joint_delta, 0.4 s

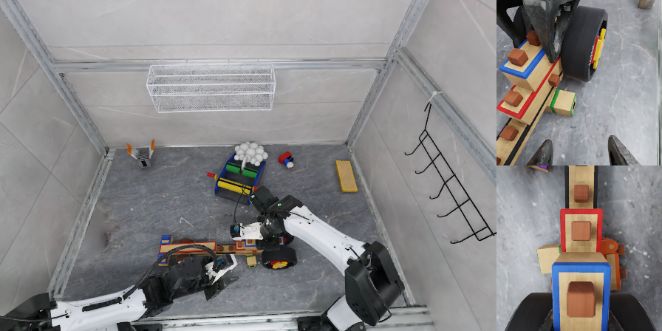R joints 35 92 68 -58 -11 -53, 239 -99 99, 1 24 -97, 100 -2 0, 31. L joints -61 70 22 16 6 5, 152 -6 101, 32 -80 -51, -93 -37 -1, 45. Camera -67 -30 912, 61 -4 -79, -5 -100 2

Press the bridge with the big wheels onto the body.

R500501503500500500514 L478480518416443454501
